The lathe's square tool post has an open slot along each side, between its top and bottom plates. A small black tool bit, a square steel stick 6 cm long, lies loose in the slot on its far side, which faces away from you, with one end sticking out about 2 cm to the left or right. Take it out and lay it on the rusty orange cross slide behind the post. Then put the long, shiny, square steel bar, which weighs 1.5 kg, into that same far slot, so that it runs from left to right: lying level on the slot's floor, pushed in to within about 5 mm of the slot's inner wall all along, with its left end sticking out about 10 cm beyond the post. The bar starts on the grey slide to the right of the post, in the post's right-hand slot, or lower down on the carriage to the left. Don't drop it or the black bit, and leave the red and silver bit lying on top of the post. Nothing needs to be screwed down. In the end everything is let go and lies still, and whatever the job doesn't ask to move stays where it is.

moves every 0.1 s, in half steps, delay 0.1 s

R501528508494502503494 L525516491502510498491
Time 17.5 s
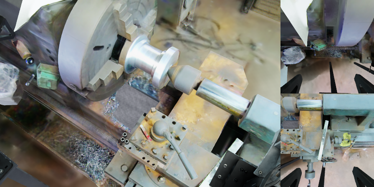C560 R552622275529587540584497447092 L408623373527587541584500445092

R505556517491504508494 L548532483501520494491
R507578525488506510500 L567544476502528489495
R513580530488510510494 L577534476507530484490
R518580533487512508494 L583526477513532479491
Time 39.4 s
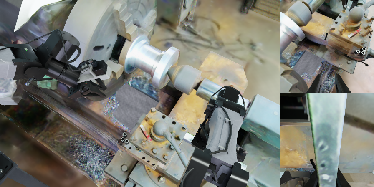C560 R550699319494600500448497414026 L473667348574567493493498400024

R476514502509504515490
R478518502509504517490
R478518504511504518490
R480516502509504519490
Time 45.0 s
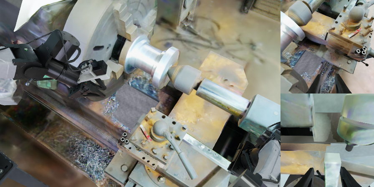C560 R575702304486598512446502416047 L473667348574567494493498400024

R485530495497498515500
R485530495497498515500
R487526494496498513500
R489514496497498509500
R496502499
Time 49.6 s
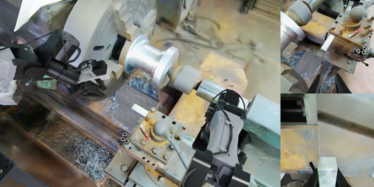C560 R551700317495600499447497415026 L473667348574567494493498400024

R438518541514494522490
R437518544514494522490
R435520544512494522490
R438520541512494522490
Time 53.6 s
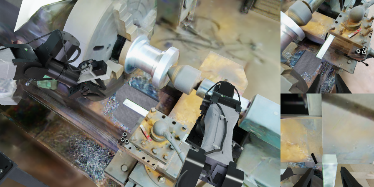C560 R549693320493600502447498415050 L473667348574567494493498400025

R558396429494492501500
R532436437490492502500
R519456450492492501500
R513472459494496501500
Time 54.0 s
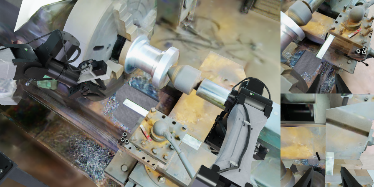C560 R556680315493600503448499415050 L473667348574567494493498400025

R514476467
R515476471
R517476473
R514478475
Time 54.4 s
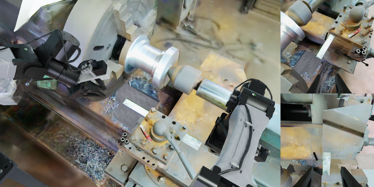C560 R557679313492600501449497414050 L473667348574567494493498400025

R509486484
R503496491
R501504496
R502506498
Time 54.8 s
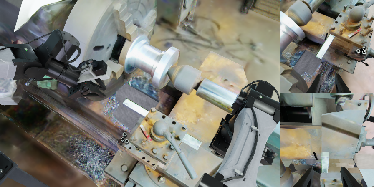C560 R558676311492600502449498414050 L473667348574567494493498400025

R502506500
R502506500
R502506500
R502504500
R502504500
R502504500
R502504500
R500504500
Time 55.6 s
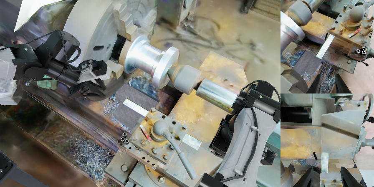C560 R558676311493600501450498414050 L473667348574567494493498400025

R500504500
R500504500
R500504500
R500504500
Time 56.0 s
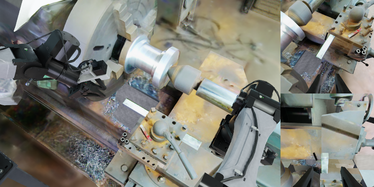C560 R558676311493600501450498414050 L473667348574567494493498400025

R500504500
R500504500
hold
R500504500
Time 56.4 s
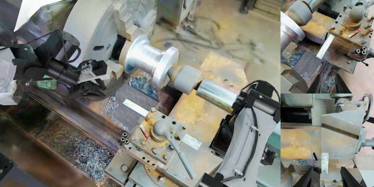C560 R558676311493600501450498414050 L473667348574567494493498400025

hold
hold
hold
hold
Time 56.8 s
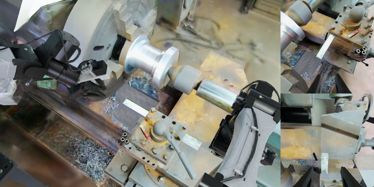C560 R558676311493600501450497414050 L473667348574567494493498400025

done
